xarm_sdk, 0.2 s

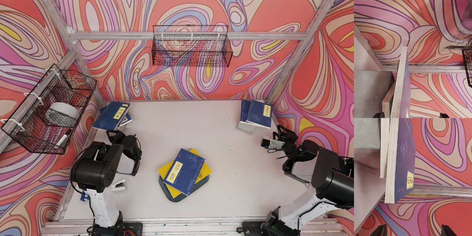R 411 -450 130, 99 4 -13, 13 1 99, 50. L 393 392 126, 61 79 -4, 1 4 100, 50. Camera -51 66 798, 64 -1 -77, -1 -100 0
right.set_servo_cartesian([410.8, -450.4, 130.3, 97.5, 0.1, 92.0])
right.set_gripper_position(453)
left.set_servo_cartesian([392.9, 391.6, 126.5, 92.1, 0.6, 142.5])
left.set_gripper_position(455)

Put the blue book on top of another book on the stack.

right.set_servo_cartesian([413.0, -447.8, 125.4, 94.0, 0.1, 93.6])
right.set_gripper_position(454)
left.set_servo_cartesian([392.9, 391.6, 126.5, 92.1, 0.7, 142.5])
left.set_gripper_position(459)
